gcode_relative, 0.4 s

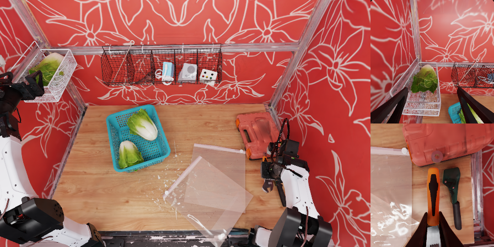R 259 -395 102, 32 -4 -95, -13 -99 0, 21. L 438 480 501, 100 4 -1, 4 -100 0, 94. Camera -92 -48 913, 61 0 -79, -1 -100 -1

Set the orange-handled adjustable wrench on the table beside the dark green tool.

T1 G91 G1 X-38.9 Y-2.0 Z-14.8 A0.2 B0.0 C2.7 S0.0
T2 G91 G1 X-25.8 Y-30.1 Z-24.9 A4.3 B1.6 C-3.5 S94.2
